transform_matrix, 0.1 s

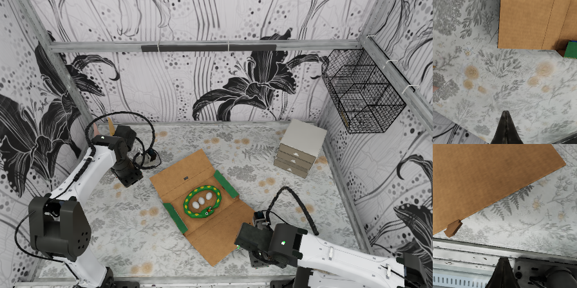R 94 -177 107, 22 3 -97, 14 -99 0, 0. L 339 264 143, 13 3 -99, -74 -67 -11, 0. Camera -117 -38 910, 63 0 -78, -1 -100 0
right matrix: 0.965 0.141 0.221 0.094 0.138 -0.990 0.032 -0.177 0.223 0.000 -0.975 0.107; gripper: 0.000
left matrix: 0.663 -0.738 0.127 0.339 -0.746 -0.666 0.027 0.264 0.065 -0.112 -0.992 0.143; gripper: 0.000

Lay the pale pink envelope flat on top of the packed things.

right matrix: 0.962 0.125 0.241 0.092 0.082 -0.980 0.180 -0.147 0.259 -0.154 -0.954 0.113
left matrix: 0.781 -0.555 0.288 0.395 -0.586 -0.810 0.030 0.290 0.216 -0.192 -0.957 0.169
